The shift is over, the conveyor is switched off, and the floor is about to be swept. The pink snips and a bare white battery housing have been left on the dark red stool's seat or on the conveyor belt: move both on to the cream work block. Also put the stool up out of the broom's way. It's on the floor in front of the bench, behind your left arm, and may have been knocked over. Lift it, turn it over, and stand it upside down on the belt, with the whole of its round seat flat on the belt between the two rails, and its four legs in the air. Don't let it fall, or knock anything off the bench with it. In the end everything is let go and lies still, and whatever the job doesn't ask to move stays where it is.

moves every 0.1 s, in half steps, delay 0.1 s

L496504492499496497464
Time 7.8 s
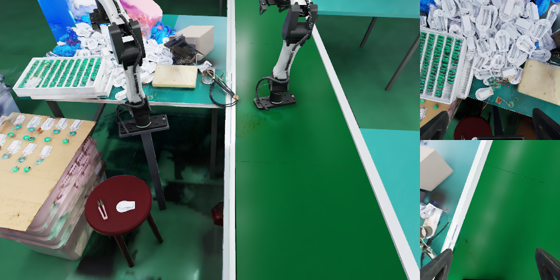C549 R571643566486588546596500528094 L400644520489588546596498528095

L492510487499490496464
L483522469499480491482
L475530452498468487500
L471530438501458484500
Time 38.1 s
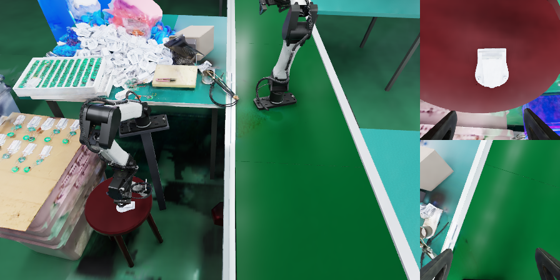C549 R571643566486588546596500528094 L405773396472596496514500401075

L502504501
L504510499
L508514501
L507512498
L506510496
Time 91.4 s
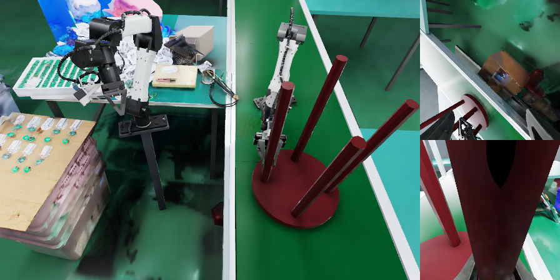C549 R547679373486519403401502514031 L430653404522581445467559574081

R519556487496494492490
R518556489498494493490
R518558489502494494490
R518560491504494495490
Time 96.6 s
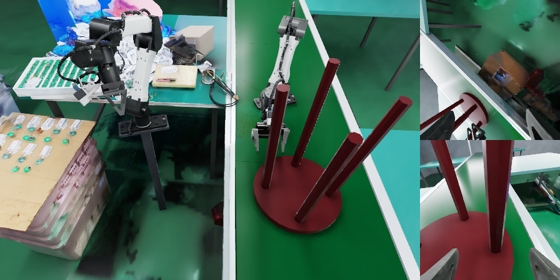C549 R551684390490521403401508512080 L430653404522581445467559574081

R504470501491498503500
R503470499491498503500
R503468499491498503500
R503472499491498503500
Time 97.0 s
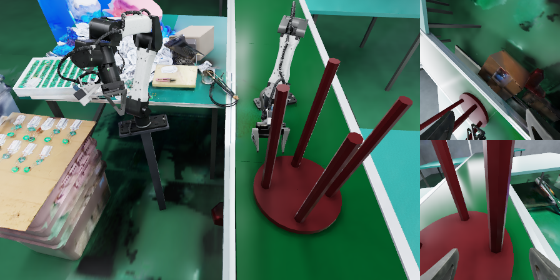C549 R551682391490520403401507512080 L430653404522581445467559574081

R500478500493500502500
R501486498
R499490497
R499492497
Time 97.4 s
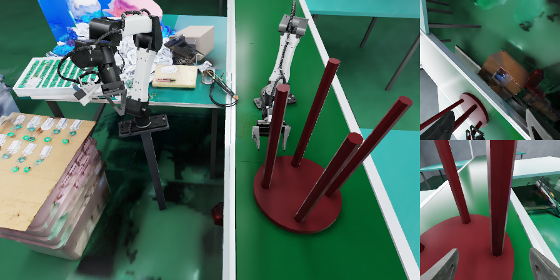C549 R552681391490519402401507511080 L430653404522581445467559574081

R499494497
R499494497
R498494499
R498496499
hold
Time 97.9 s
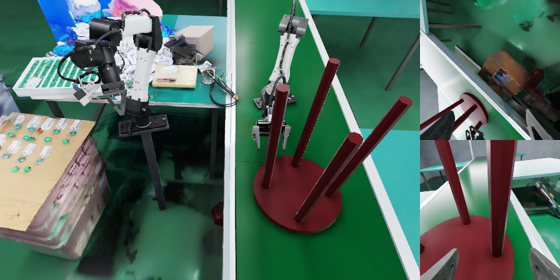C549 R552680391490518402401507511080 L429653404522581445467559574081

hold
hold
hold
hold
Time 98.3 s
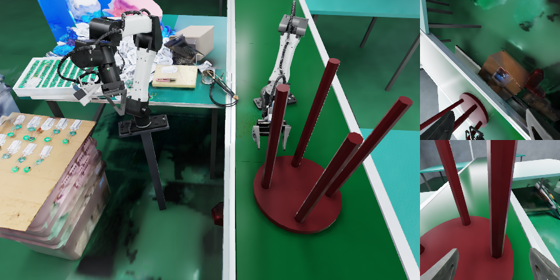C549 R552680391490517402401507511080 L429653404522581445467559574081

hold
hold
hold
hold
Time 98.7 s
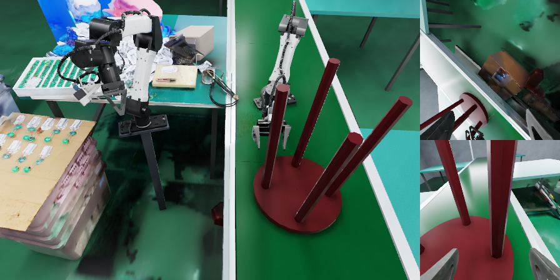C549 R552680391490517402401507511080 L429653404522581445467559574081

hold
hold
hold
hold
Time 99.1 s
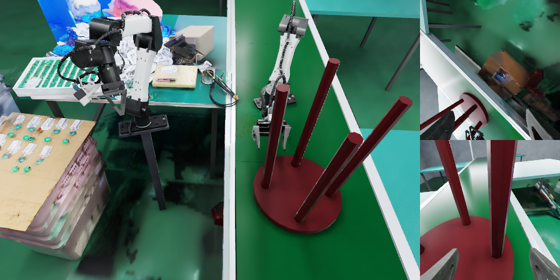C549 R552680391490517402401507511080 L429653404522581445467559574081

hold
hold
hold
hold
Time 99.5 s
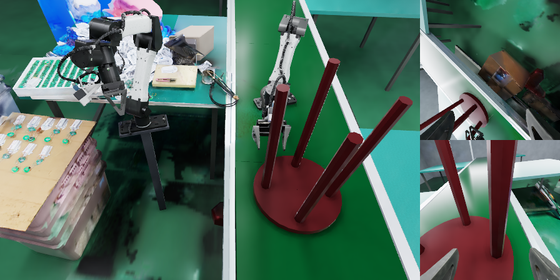C549 R552680391490517402401507511080 L429653404522581445467559574081

done
